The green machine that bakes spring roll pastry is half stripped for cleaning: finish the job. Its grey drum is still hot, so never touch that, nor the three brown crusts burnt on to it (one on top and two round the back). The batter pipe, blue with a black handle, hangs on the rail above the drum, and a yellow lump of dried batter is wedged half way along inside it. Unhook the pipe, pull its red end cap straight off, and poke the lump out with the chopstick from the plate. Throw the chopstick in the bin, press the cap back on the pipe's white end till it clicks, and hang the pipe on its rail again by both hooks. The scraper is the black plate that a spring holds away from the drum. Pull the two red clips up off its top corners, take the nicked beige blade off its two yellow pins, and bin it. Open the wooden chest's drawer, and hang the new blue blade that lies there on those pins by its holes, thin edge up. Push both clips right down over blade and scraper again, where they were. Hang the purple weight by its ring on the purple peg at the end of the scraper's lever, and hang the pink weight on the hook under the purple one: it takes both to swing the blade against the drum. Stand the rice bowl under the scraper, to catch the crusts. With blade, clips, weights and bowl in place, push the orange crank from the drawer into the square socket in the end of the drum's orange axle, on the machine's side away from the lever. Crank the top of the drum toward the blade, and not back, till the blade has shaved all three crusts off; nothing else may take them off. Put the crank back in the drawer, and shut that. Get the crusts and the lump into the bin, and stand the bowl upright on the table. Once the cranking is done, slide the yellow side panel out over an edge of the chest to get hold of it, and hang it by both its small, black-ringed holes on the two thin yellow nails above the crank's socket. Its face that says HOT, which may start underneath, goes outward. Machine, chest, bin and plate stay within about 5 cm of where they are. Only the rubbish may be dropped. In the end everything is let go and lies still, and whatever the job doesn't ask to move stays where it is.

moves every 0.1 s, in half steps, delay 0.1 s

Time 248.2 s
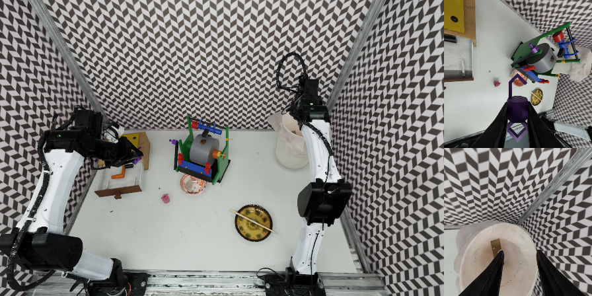C551 R580638411546551573587456476050 L421650363546578542580443518028

L526470538475482443490
L526468538475484443490
L525470535473484442490
L524468537472486444490
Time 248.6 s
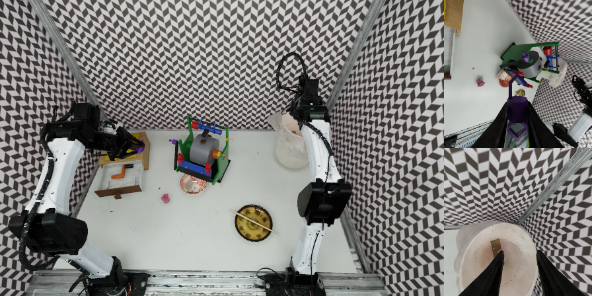C551 R580638411546551573587456476050 L422648370559570540562429534028

L524468537471488443490
L523470538469488442490
L524474537466490443490
L523480538464490442490
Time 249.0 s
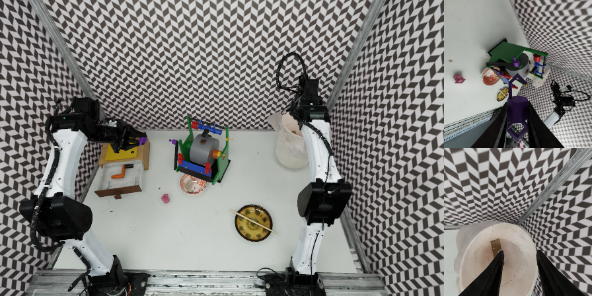C551 R580638411546551573587456476050 L424646379570561538541423549028

L523486543464492442490
L524504550462492445490
L523516561463494448490
L519512547474496458490
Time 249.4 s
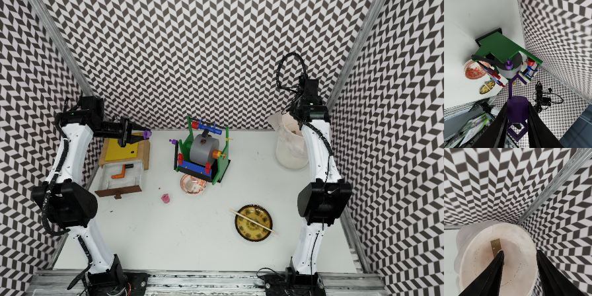C551 R580638411546551573587456476050 L426649387580551533520427565028

L520522541480500468490
L521530535486504475490
L521546538484506479490
L518540531487506482490
